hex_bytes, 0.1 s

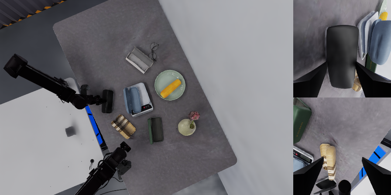R -145 1019 -238, 16 97 17, -68 23 -69, 87. L -275 1097 51, 74 67 -4, 67 -74 -5, 60. Camera 1147, 1 100 7, 100 -1 0

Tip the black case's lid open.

800800800800800800016800800800800800800601
